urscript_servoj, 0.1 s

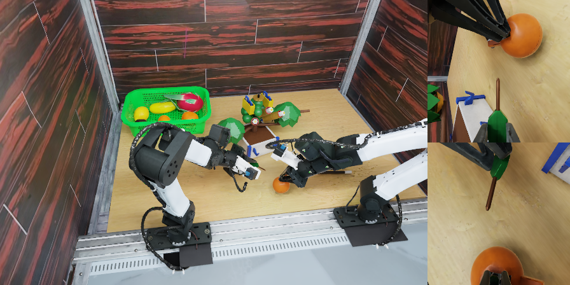R joints 64 63 28 -16 4 8, 140 -56 72, 35 52 -78, 81 -58 -3, 10. L joints -36 77 25 13 37 97, 200 37 90, 14 -85 -50, -41 41 -81, 20. Camera -462 256 835, 72 -9 -68, -12 -99 0
servoj([1.1114, 1.1012, 0.4846, -0.2722, 0.0774, 0.1386]) # right
rq_move(229) # right
servoj([-0.6335, 1.3390, 0.4385, 0.2191, 0.6486, 1.6873]) # left
rq_move(201) # left

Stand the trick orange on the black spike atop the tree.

servoj([1.1108, 1.0774, 0.4993, -0.1991, 0.0863, 0.1412]) # right
rq_move(255) # right
servoj([-0.6353, 1.3374, 0.4353, 0.2980, 0.6122, 1.6663]) # left
rq_move(232) # left
